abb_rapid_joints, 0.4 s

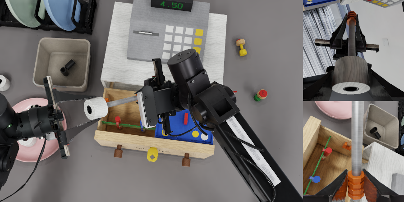R joints 33 107 107 -52 -30 -69, 363 32 229, 15 67 -72, 90 22 39, 20. L joints -3 69 51 4 69 -149, 308 128 301, 34 -93 -11, 91 30 27, 44. Camera 160 5 907, 28 0 -96, 6 -100 2
T_ROB_R: MoveAbsJ [33.2,106.8,106.9,-52.4,-30.0,-68.9], vmax, fine, tool0;
T_ROB_R: g_MoveTo 19.9;
T_ROB_L: MoveAbsJ [-2.6,68.8,51.1,3.9,68.7,-149.3], vmax, fine, tool0;
T_ROB_L: g_MoveTo 43.7;

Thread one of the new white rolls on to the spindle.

T_ROB_R: MoveAbsJ [33.2,106.7,106.9,-52.5,-29.9,-68.9], vmax, fine, tool0;
T_ROB_R: g_MoveTo 0.0;
T_ROB_L: MoveAbsJ [-2.6,68.8,50.8,6.0,68.9,-151.0], vmax, fine, tool0;
T_ROB_L: g_MoveTo 0.0;
